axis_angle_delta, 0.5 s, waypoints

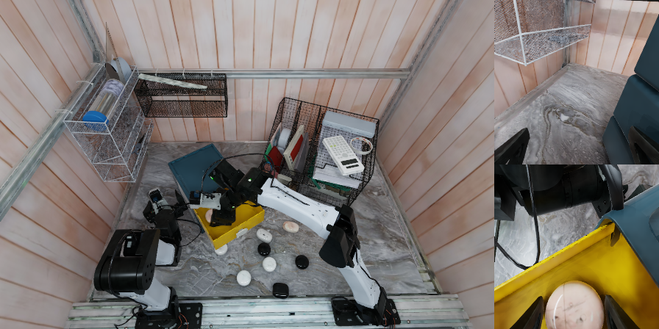R 258 171 171, -1 56 -83, 100 1 0, 59. L 363 370 110, 91 38 -15, 40 -92 7, 97. Camera -111 66 888, 63 -1 -78, -2 -100 0

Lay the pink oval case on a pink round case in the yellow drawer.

right position: -2.1 -1.5 3.0; rotation: -0.41 0.78 0.47 4.2; gripper: 5.8
left position: 0.0 0.0 0.0
